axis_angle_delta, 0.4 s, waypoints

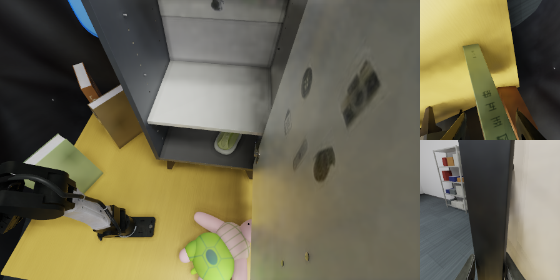R -149 -153 488, -45 89 -1, 89 45 0, 28. L 32 583 182, 58 0 -82, 44 84 31, 51. Camera -165 -6 834, 55 2 -84, 0 -100 -2

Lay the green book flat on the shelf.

right position: -0.2 0.0 -0.3; rotation: 0.27 -0.78 -0.56 0.8; gripper: 0.0
left position: 1.5 -0.2 -9.1; rotation: -0.97 -0.26 -0.03 24.8; gripper: 5.2
